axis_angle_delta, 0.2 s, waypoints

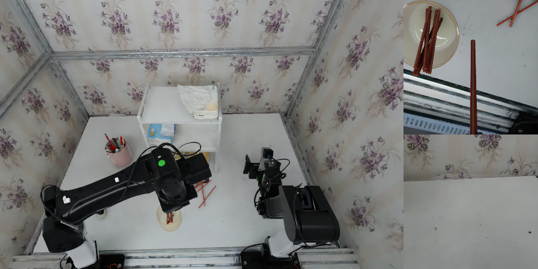R 367 -313 126, 98 -3 -19, -4 -100 -4, 93. L 135 -6 231, 9 -8 -99, 39 -91 11, 2. Camera -128 -65 875, 64 -1 -77, -2 -100 0

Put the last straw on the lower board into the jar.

right position: 0.0 0.0 0.0
left position: -0.1 0.1 -0.1; rotation: 0.26 -0.96 -0.08 0.3; gripper: 0.0
